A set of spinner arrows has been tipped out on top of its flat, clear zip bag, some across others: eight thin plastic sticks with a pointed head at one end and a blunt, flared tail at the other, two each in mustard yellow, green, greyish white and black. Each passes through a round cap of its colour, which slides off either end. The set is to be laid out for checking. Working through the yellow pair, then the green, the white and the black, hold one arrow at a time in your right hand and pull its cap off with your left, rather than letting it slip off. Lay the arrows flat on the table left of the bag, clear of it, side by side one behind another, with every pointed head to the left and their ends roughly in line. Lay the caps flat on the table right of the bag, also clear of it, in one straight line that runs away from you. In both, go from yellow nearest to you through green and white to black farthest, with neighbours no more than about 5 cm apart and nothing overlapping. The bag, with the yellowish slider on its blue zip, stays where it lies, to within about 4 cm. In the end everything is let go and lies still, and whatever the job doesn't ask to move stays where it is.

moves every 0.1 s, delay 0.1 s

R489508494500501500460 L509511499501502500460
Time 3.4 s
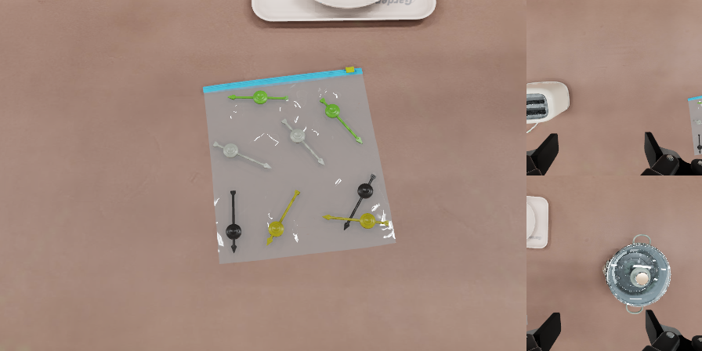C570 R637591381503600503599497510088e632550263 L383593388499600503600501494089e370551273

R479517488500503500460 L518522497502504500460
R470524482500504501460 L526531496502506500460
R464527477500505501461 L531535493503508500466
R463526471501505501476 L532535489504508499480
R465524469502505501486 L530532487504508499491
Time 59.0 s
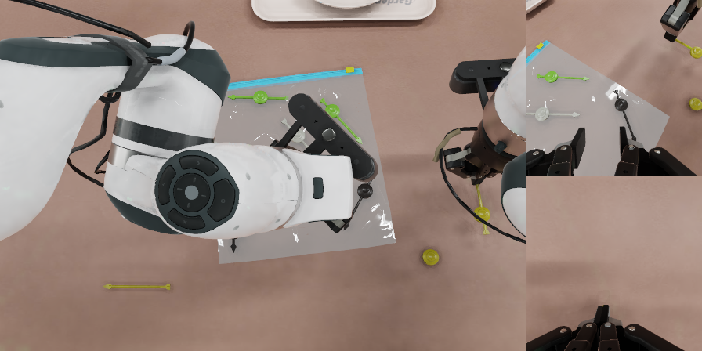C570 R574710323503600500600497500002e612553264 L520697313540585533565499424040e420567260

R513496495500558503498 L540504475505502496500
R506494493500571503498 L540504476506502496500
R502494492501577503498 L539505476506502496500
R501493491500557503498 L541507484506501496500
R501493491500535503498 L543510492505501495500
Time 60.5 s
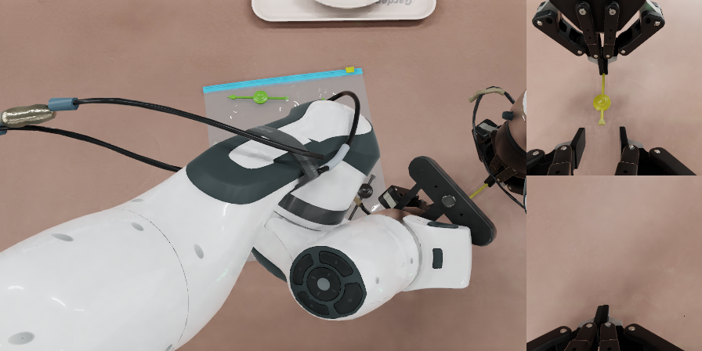C570 R577708321500600500560500420002e616552262 L559708307553575539560499420040e441593253

R500502502 L519501516
R500502502 L516502514
R500502502 L514503512
R500502502 L513503512
R500502502 L512503512
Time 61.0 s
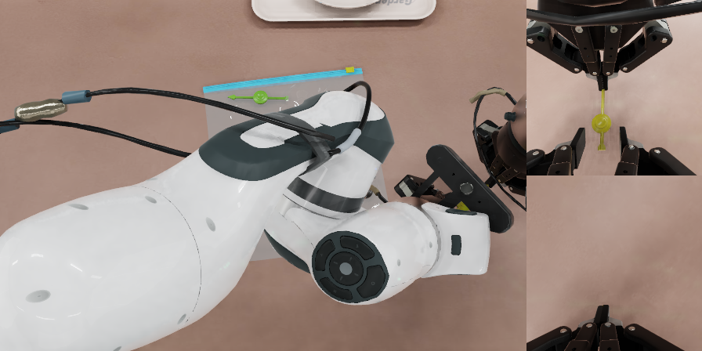C570 R577708321499600500561500421002e616552262 L564708310553575539560499420040e442597258

R500502502 L511502513
R500502502 L511502513
R500502502 L510502512
R500502502 L508502510
R500502502 L506502508
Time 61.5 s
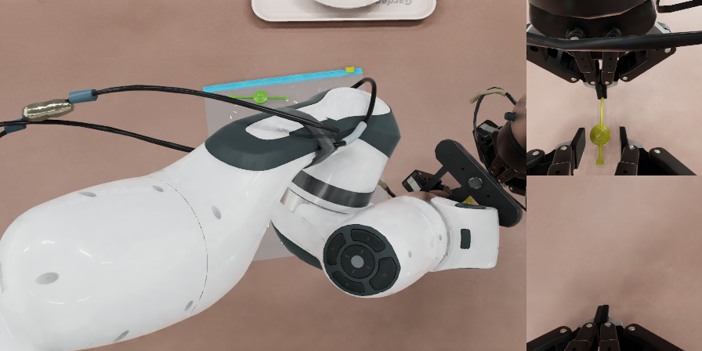C570 R577708321499600500561500421002e616552262 L566708312553575539560499420040e443599260

R500502502 L505501507
R500502502 L504501507
R500502502 L503500506
R500502501 L502500504
R500502501 L501501503
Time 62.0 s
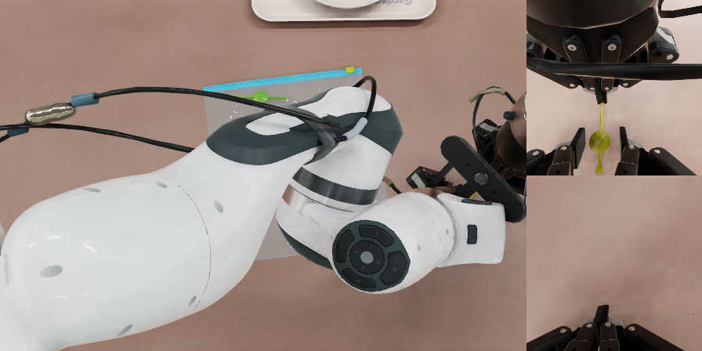C570 R577709322500600500561500421002e616552262 L567709314552575540561500420040e443600261

hold
hold
hold
hold
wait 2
L499499499500500500461
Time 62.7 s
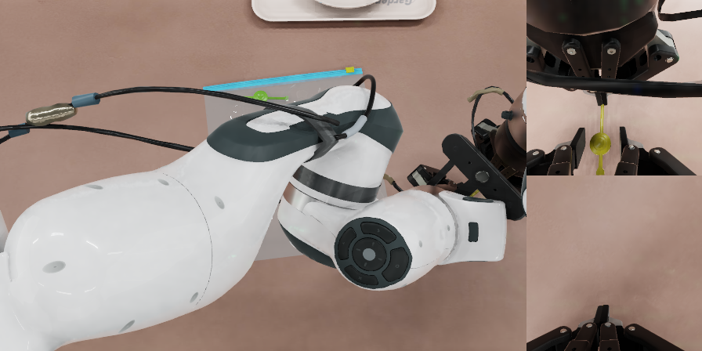C570 R577709322500600500561500421002e615552263 L568709314552576540561500420040e443600261

L499499499500500500461
L499499499500500500461
L499499499500500500475
L499499499500500500480
L499499499500500500480
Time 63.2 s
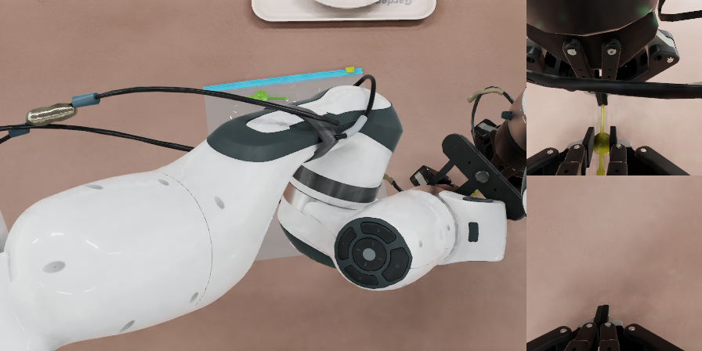C570 R577709322500600500561499421002e615552262 L568709314552576540560500420020e443600260

L499499499500500500480
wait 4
L495497497
L491494494
L485493489
L479492485
L473492481
L470493478
L470495478499496500490
L470497479499494500490
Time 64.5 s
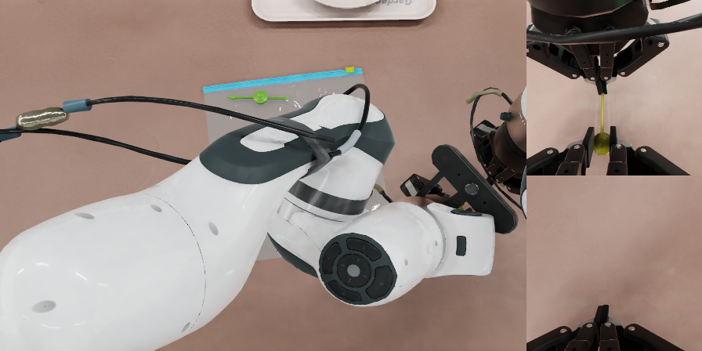C570 R577709321500600499561499421002e615552262 L562708310552575541560502420020e442597254

L476502484499487500490
L480506489498481499490
L485511494498480499490
L488512498499482499490
L491513503500487499490
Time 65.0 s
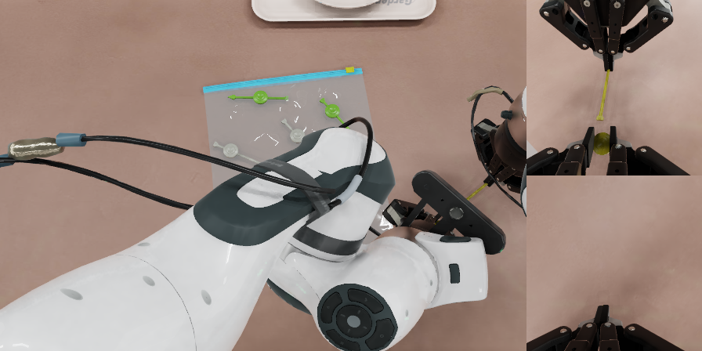C570 R577709322500600499561499421002e615552263 L557709304544576548573501432020e442595245

L494514506501491499490
L496514507501494499490
L498513507501496499490
L500511506501497499490
L502510505501497499490
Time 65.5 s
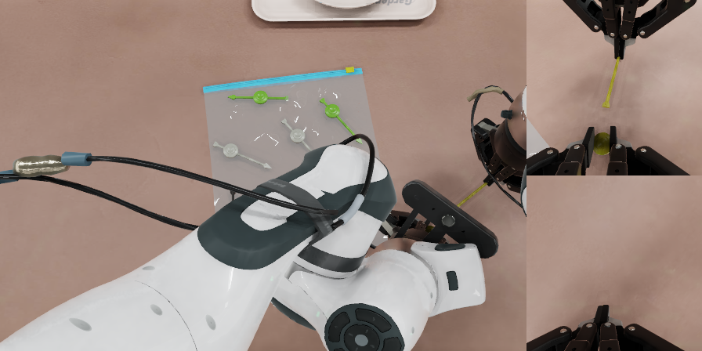C570 R577709322500600500561500421002e615552263 L555713304541577550577501436020e442596243

L503508505501497498490
L504506505501497498490
R501500498 L504505505501498498490
R501500498 L504504505501498498490
R501500498 L504503505501498498490
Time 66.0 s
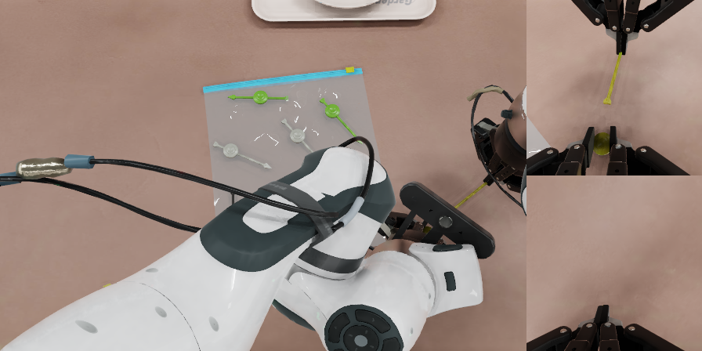C570 R577709322500600500561500421002e615552262 L554715304540577550577501436020e443598243

L504503505501498498490
L504503504
L503503502
L502501500
hold
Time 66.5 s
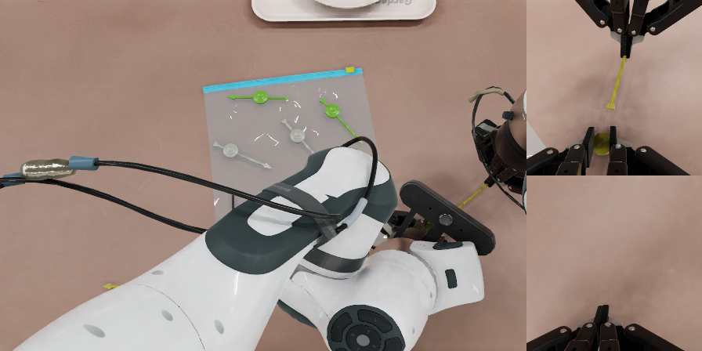C570 R577709322500600500561500421002e615552262 L555716306540576551578500438020e443599243

hold
hold
hold
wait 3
L499500499500500500520
L499500499500500500520
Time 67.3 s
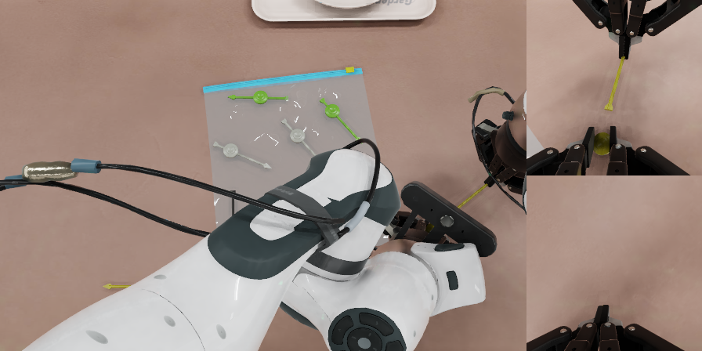C570 R577709322500600500561500421002e615552262 L556715306541575552578500438020e444600242

L499500499500500500520
L499500499500500500513
hold
hold
hold
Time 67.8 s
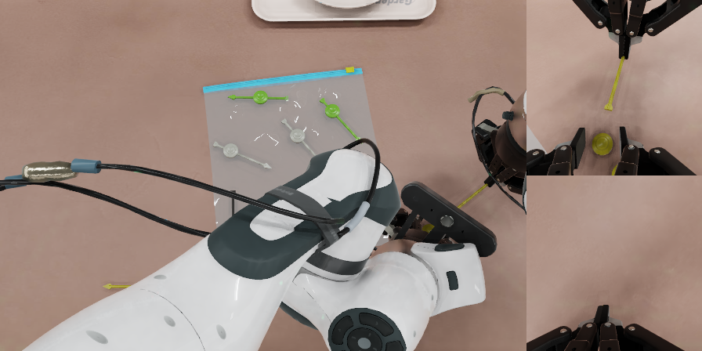C570 R577709322500600500561500421002e615552262 L556715306541575552578500438040e443599242

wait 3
L498500501
hold
L498487500
L498474500
L487466496498500502500
L473462492497501503500
L464466490496501505500
R500500500500493500498 L454472497495501506500
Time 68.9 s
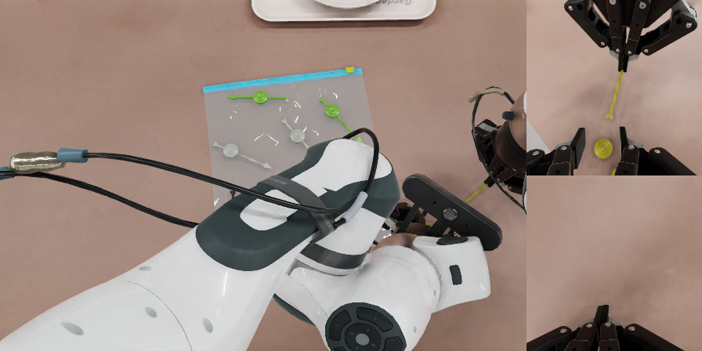C570 R577709322500600500561500421002e615552262 L554707306542575551578498438040e440593243

R500500500500486500498 L450477504495502507500
R500500500500485500498 L455483507495502507500
R500500500500483500498 L457487514495503506500
R500500500500481500498 L459489519494504505500
R500500500500481500498 L463491520494504504500
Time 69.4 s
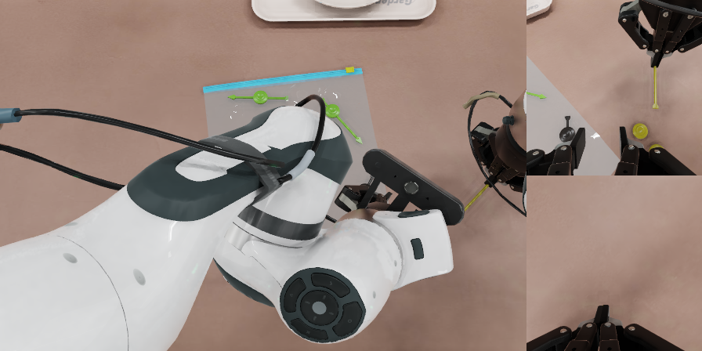C570 R577709322500600500574500432002e615552262 L539702311537580548579501439040e433581247

R500500500500481500498 L463490522494504504500
R500500500500480500498 L463488523494504504500
R500500500500481500498 L466488520494505504500
R500500501500480500498 L466487520494505504500
R501500501500480500498 L465486521494505504500
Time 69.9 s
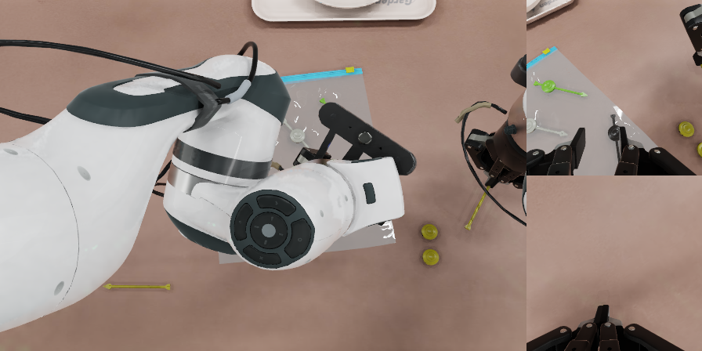C570 R577709321500600500588500452002e615552262 L525701322533584543579501439040e427574257

R501500501500481500498 L467485520495505503500
R487497498500481500498 L467484521495505503500
R473493494500480500498 L466484521495504503500
R463490493500481500498 L468485520495504503500
R455490491500481500498 L467485522495504503500
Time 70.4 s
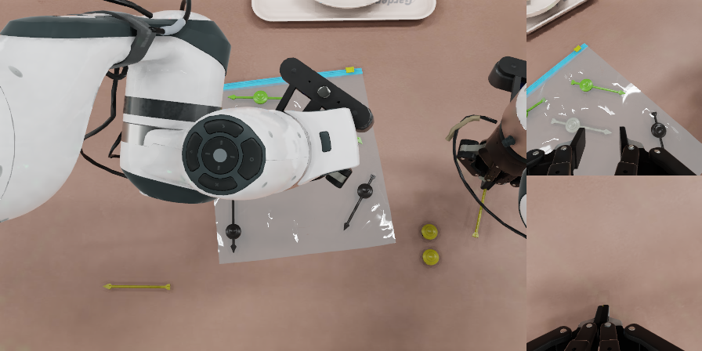C570 R572708320500600501596501473002e615552261 L512699333530587539578501437040e419569267

R452492490499480500498 L466484523495503503500
R454495490499481499498 L467484522495503503500
R454498491499480499498 L466484523495503504500
R453502491499480498498 L466484523495503504500
R454506492499481498498 L467483522495503504500
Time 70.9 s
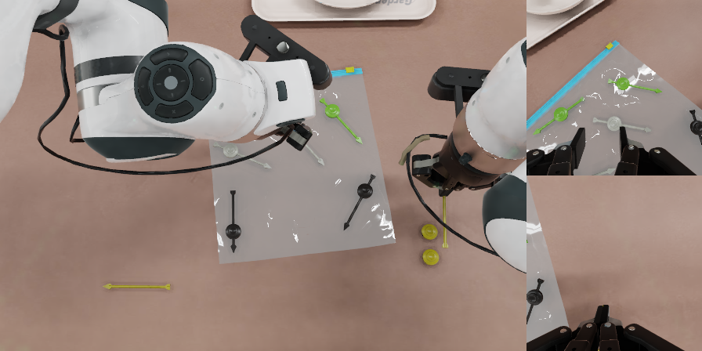C570 R555704316497600503600503497002e612552260 L500698344528590534577500436040e411565276

R452510492499481497498 L466483523495503504500
R451512493498480497498 L465483523495504504500
R452513493498481497498 L467483522495504504500
R451513493498480497498 L467483523495504504500
R449513492499480497498 L467483524495503504500
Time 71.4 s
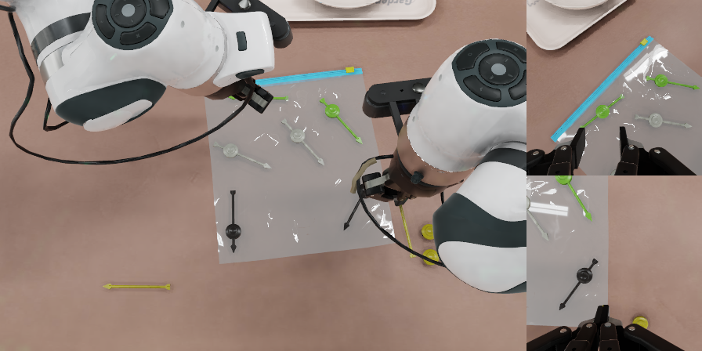C570 R538703313497600503598503520002e605554260 L487696355524593529576500436040e402563282

R451513492499481497498 L469483522496503503500
R449513491499481497498 L469482523496504503500
R449513491499480497498 L469482523495504503500
R450513492499481498498 L470482523495504503500
R449513491498480498498 L472481524495504503500
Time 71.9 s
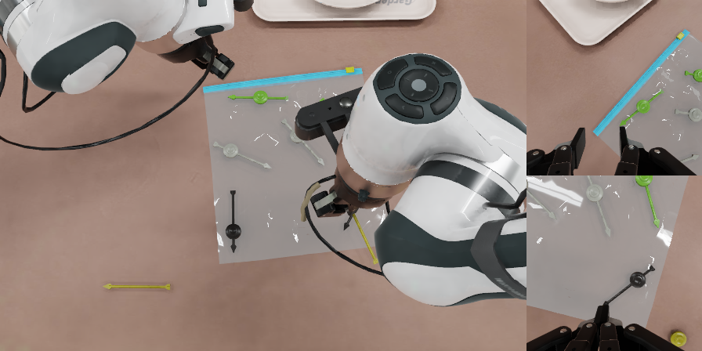C570 R521703309496600503591502542002e598558262 L473695365519595524576501435040e396562286

R449514491498480497498 L474481525495504502500
R450514491499481497498 L478481524495504502500
R449514490499481497498 L489483517496504501500
R447515489499480497498e468526516 L499484509497504500500
R449515489499480497498e469527517 L507485503498504499500
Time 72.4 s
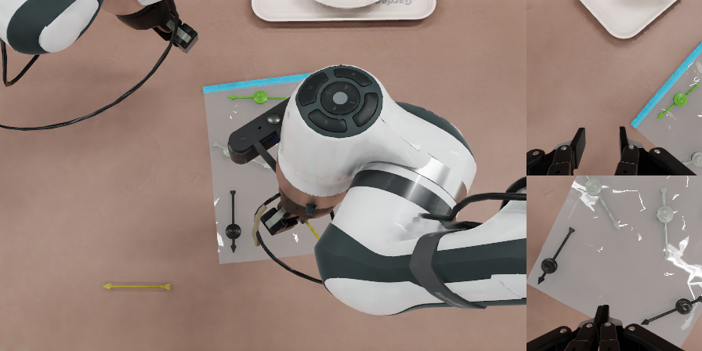C570 R505702306496600504578501562002e590563264 L462693373515597521576502435040e391561288

R448515489498481498498 L511486500498504498500
R448515490498481498498 L510487500498504498500
R450515492498481498498 L509487501498503499500
R449515491498481498498 L506488502499503499500
R447515490498480498498 L503491502
